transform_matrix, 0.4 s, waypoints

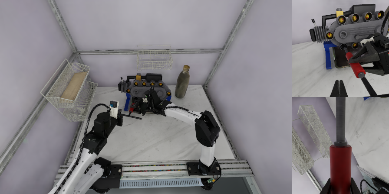R 341 142 209, 20 86 -47, -44 -35 -83, 24. L 278 205 275, 90 -27 -35, -29 -96 -1, 0. Camera -118 58 881, 64 -1 -77, -2 -100 0
right matrix: 0.875 -0.442 0.200 0.341 -0.373 -0.351 0.859 0.142 -0.309 -0.826 -0.471 0.209; gripper: 0.024
left matrix: 0.328 -0.294 0.898 0.278 -0.107 -0.956 -0.274 0.205 0.939 -0.006 -0.345 0.275; gripper: 0.000

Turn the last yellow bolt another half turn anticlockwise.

right matrix: 0.870 -0.437 0.229 0.349 -0.399 -0.349 0.848 0.139 -0.290 -0.829 -0.478 0.205; gripper: 0.000
left matrix: 0.325 -0.337 0.884 0.247 -0.122 -0.942 -0.314 0.189 0.938 -0.006 -0.347 0.207
